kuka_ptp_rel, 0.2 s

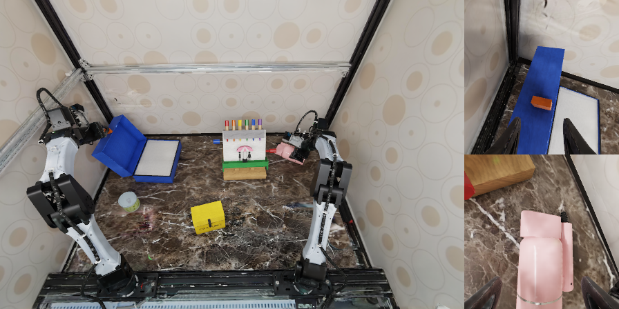R joints -14 137 121 -48 -25 -75, 564 -374 93, 48 32 -81, 83 -45 31, 84. L joints 25 117 111 -35 21 -2, 534 492 261, 80 -2 -60, 18 -95 27, 45. Camera -127 -55 897, 64 -1 -77, -1 -100 0

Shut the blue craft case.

R: GRIP(84.1)
L: PTP_REL {A1 0.01, A2 0.13, A3 0.15, A4 -0.07, A5 -0.01, A6 0.00}
L: GRIP(45.9)
